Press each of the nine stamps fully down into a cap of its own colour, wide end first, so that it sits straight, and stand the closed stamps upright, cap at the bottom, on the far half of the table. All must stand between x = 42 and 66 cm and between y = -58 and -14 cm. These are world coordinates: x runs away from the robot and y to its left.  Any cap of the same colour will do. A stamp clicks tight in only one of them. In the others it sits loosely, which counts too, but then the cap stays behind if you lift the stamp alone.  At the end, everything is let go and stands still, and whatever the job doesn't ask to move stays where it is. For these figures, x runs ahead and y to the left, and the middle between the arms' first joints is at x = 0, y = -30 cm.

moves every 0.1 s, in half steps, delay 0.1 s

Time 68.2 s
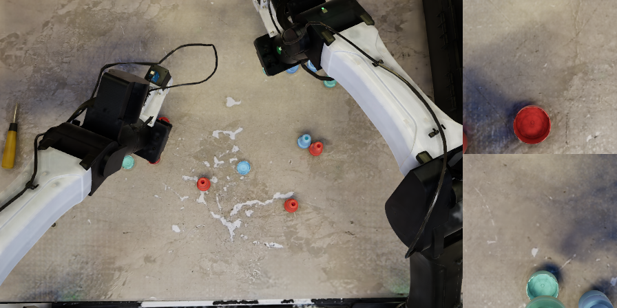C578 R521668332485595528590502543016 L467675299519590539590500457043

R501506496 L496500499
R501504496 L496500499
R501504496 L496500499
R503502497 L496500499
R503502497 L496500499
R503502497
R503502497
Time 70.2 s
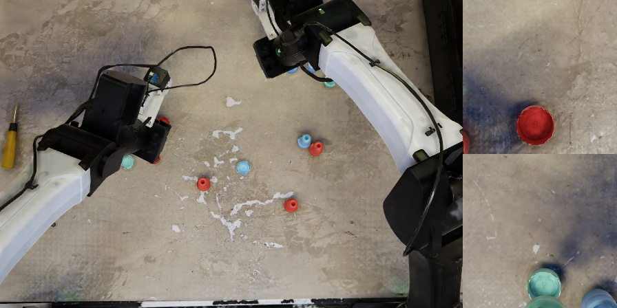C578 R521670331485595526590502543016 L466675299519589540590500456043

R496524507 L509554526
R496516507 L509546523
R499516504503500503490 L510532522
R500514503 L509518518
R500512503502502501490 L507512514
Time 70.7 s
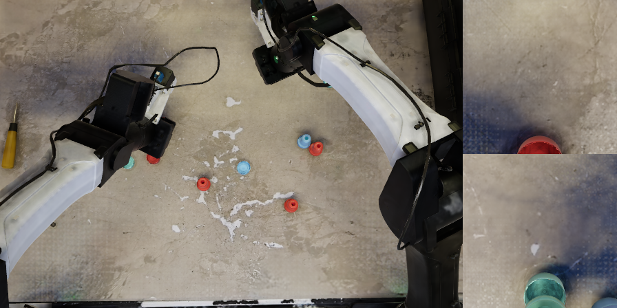C578 R522676330487596523590502544016 L467683302519590540590500456043

R500516503 L505508510
R502520501 L504508508
R499520504503502503490 L503510505
R499522507 L503510505
R497522510505502504490 L503510505
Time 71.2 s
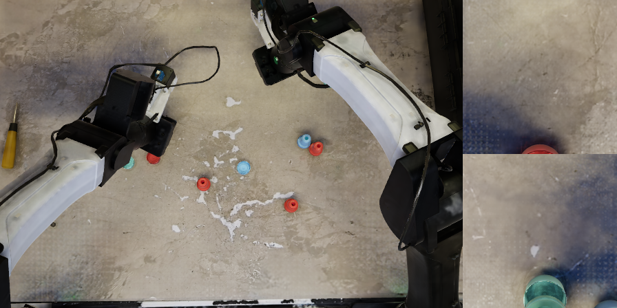C578 R522677330486596524590502544016 L468683303520589541590500456043

R496522515506502502490 L503510505
R493520518507502504490 L503510505
R492520522509502505490 L503510505
R491520523510502506490 L503508505
R493518518509502505490 L505500507
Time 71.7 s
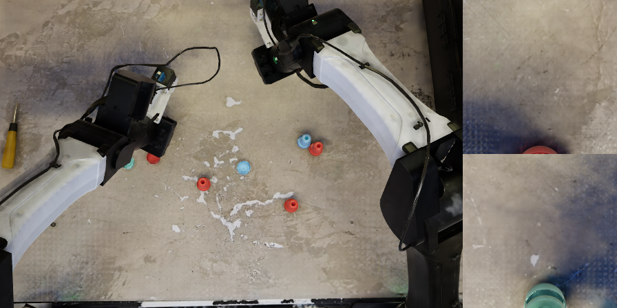C578 R521677332485595527590502544016 L467684303519590540590500456043

R497514510509502505490 L504494508
R500514506507502504490 L503494505
R504518498507502504490 L503496505
R505522494507502504490 L502496504
R509530486507502504490 L502496504
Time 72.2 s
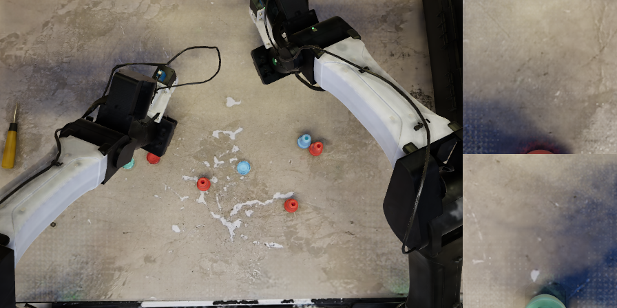C578 R520678333483593532590502544016 L468685303519590540590500456043

R514538478505502504490 L502496504
R517548467 L502496504
R521556460494502498490 L502496504
R522560458488502495490 L502496504
R523560457482502493490 L503498503
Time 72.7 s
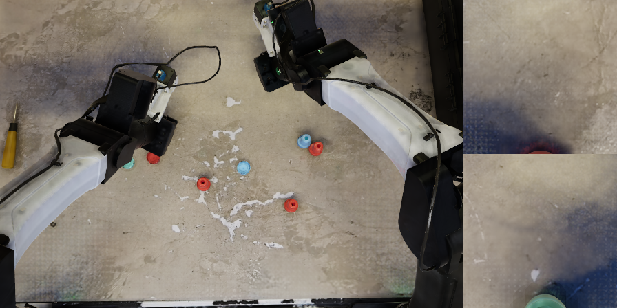C578 R521678332478589541590502544016 L468684304519590540590500456043

R524566453479502490490
R528570448475502489490
R529574444473502488490
R531578442472502487490
R532584438469502487490
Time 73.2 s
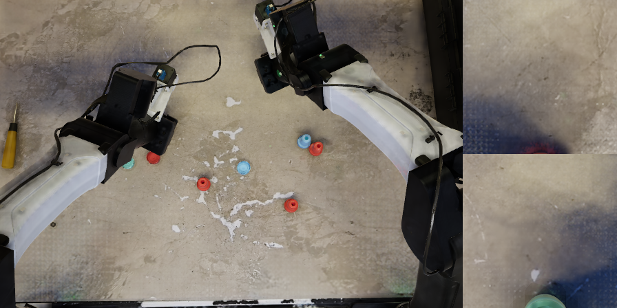C578 R521678332478588543590501544016 L468684304519590540590500456043

R534586435468502486490
R534586435466502484490
R534586435466502484490
R534586435466502484490
R534586435466502484490
R534586435466502484490
R534586435466502484490
R534586435466502484490
R534586435466502484490
R526564451475502489490 L500500500500498500473
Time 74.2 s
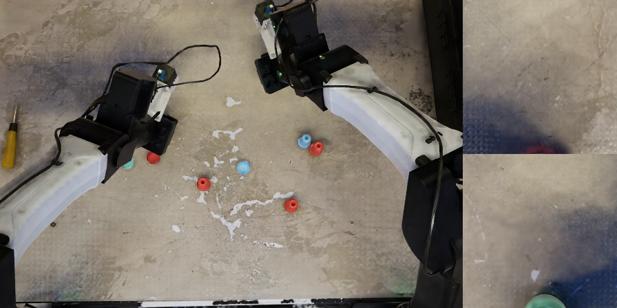C578 R521678332477587543590501544016 L468684304519590540590500456043

R517540467484500491490 L498500499500498500473
R509518484491500495490 L498500499502500501486
R501496498500500500490 L497500500502500501492
R501498498498500499514 L497470500500500500492
R501498496498500499512 L496440499500498500492
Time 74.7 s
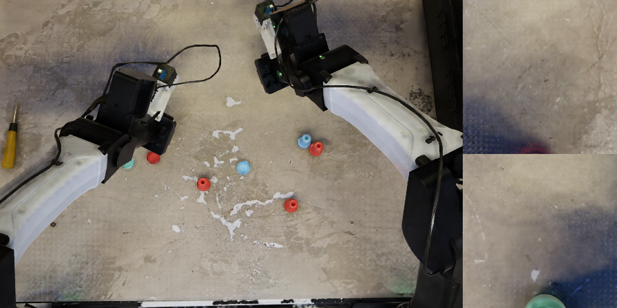C578 R521678332477587543590501544017 L468684304519589540590500456025

R503498497498500499510 L497444497
R500468500 L522428508500502500490
R500440500 L544420519499504502490
R505418491503500503512 L564436530497506500490
R510398485507500504512 L569472530495506503490
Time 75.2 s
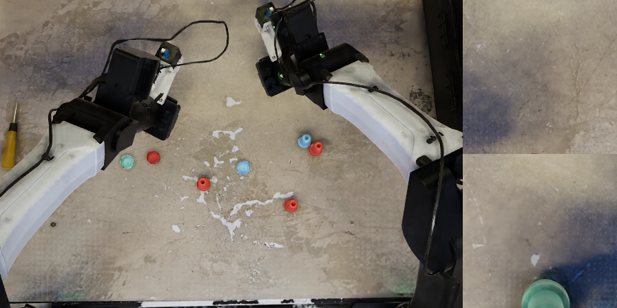C578 R522678330479590539590501544030 L473670311522587544589501455025

R516386475509498505507 L560520519486504507490
R513398482512498505500 L531536500482500509490
R525426464510498506500 L535524508486500507490
R537458444507500504500 L541508519490500505490
R547472429506498505500 L560502535493502505490
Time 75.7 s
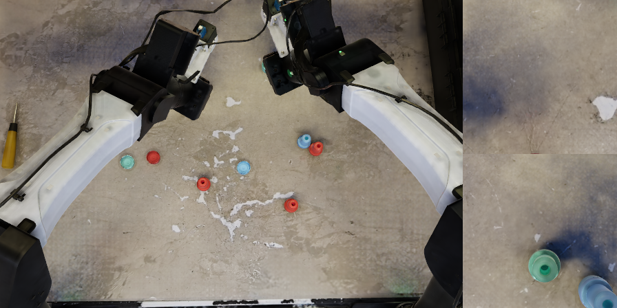C578 R524667324479589540589501545039 L486670318524588541587499450025

R540458440512498508500 L565504534495502503490
R539446451519498511500 L562506529493502505490
R535446456521498512500 L558504531493502505490
R522452474519498511500 L533506517495500506490
R522458471517498511500 L525514511495500506490
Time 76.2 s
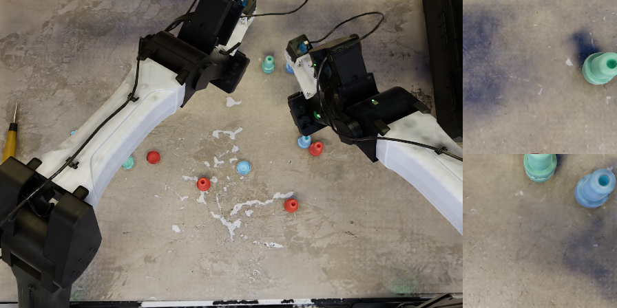C578 R534667308480590538589500546039 L502667329527587542585499447025

R525462464517498511500 L520522504492500506490
R537466447515498510500 L530524515496500505490
R539462444517498511500 L530526515497500503490
R538460446518496510500 L527528512497500503490
R526466459515496510500 L519524508499500502490
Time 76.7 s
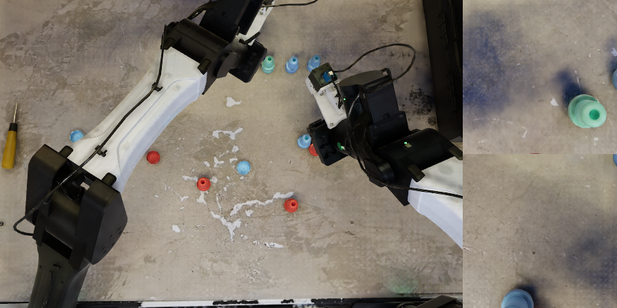C578 R542666296478589540588501547039 L509669334528586542583499445025

R522474461515496510500 L508542499495498503490
R519482461514496509500 L502558488492498506490
R515486470512498508500 L502552488492498506490
R503488484512498508500 L500558484491498508490
R497492495512498508500 L496558483491498508490
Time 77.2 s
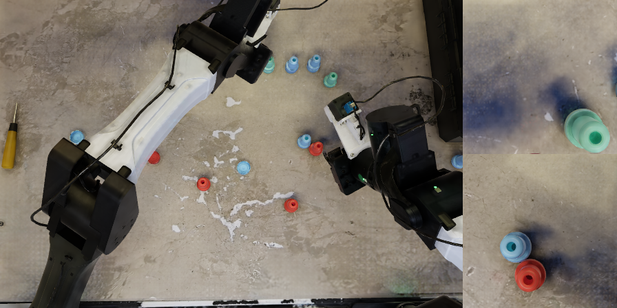C578 R548666286476587543588500548039 L511675335528587541583499444025

R495500493511498509500 L494556485491498508490
R496492499511498509500 L493548486492498506490
R489488507514498509500 L493538486493498505490
R487486512514498509500 L495530488496498505490
R487492510514500509500 L495524488496498505490
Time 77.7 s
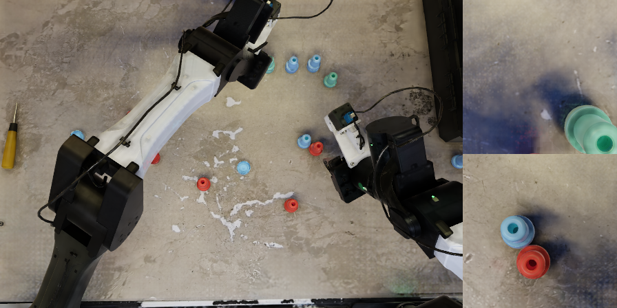C578 R549670283476588542587501549039 L511680334526589538583499444025

R487490510512500508500 L495520490496498505490
R487494510510500506500 L495516490
R487494510510500506500 L495516490
R489498509509502508500 L495516490
R492498509508502506500 L496516492
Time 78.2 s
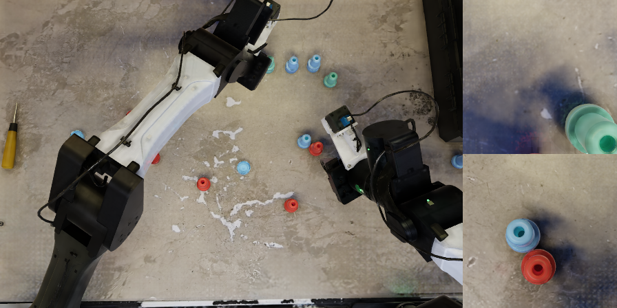C578 R548671283475587543587500550039 L511681334526589538583499444025

R494494510508504506500 L495516490
R492488512508504506500 L495516490
R494488510508504506500 L495516490
R494488508508504506500 L495516490
R495488509508504506500 L495516490
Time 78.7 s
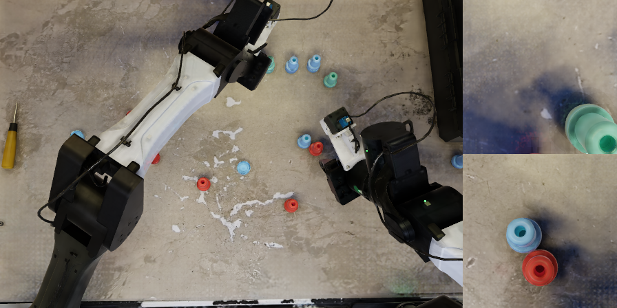C578 R547672283475586543587500550039 L511681334526589538583499444025

R495488509508504506500 L495516490
R495488509506504505500 L496516492
R495488509506504505500 L496516492
R495488509506504505500 L495516493
R495488509506504505500 L495516493
R495488509506504505500 L495516493
R496488507506502505500 L495514493
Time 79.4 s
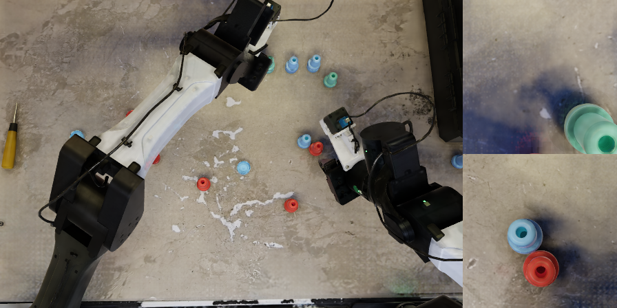C578 R547672283474586544587501550039 L511681334526589538583500444025

R498490506506502505500 L495514493
R499492504505502504500 L495512493
R500492503 L495512493
R500492503 L496512492
R500492503 L496512492
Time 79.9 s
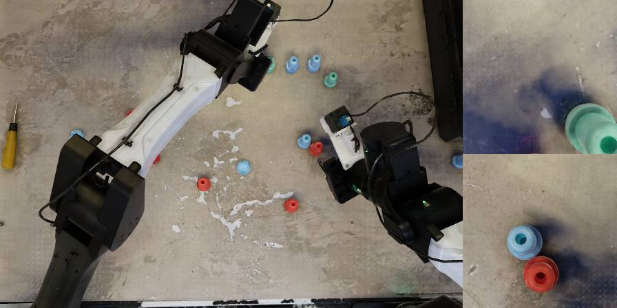C578 R547671284474585545587501549039 L511681334526589538583500445025

R500492503 L495510493
R499492502 L497508495
R499492502 L497508495
R500492503 L497508495
R499492502 L497508495
R499492502 L497508495
R500492503 L497508495
R494506508 L497514495
R488516514 L497520495
R486526517 L497524495
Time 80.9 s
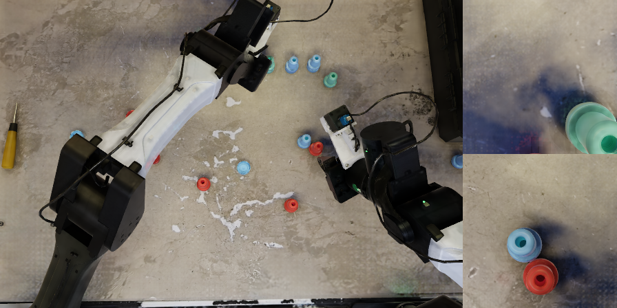C578 R546672284473585546587501549039 L511682333525589538583500445025

R489528517 L498520496499498502514
R490520518 L498512499500498500512
R491512516 L500506500500500500509
R493510515
R494512513
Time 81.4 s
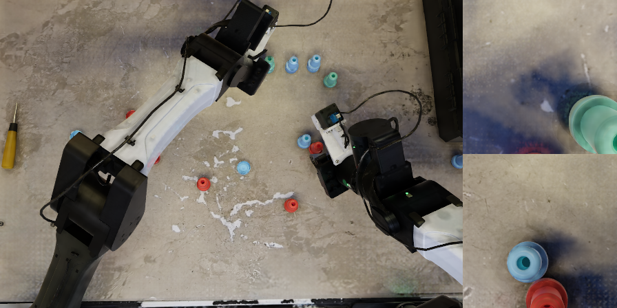C578 R544677287473585545587502549039 L510685332524590537584500445037

R494514513
R497514510
R498508509
R499502504
hold
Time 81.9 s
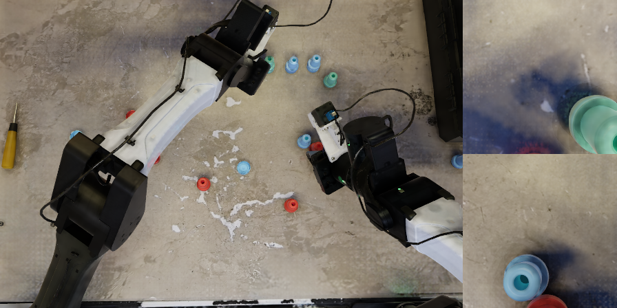C578 R543679288473585546587502549039 L510685332524590537584500445037

hold
hold
hold
R502502501501500498469 L497472495
R502500501501500498469 L493442489
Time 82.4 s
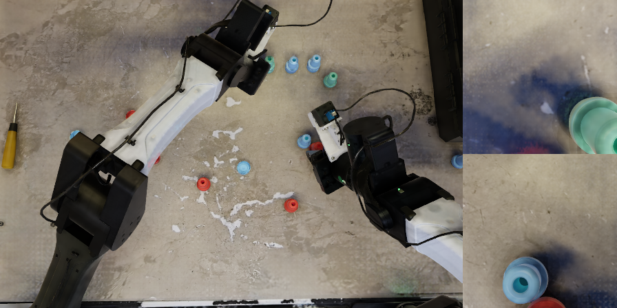C578 R543679289473584546587502549032 L510685332524590537584500445037

R504472498500500500483 L476410472501498498507
R507446495500500500493 L462376455505496497507
R506420500498500499493 L446376444510496495500
R501400511498500499493 L440388444515496492500
R498400514 L438418450516496490500
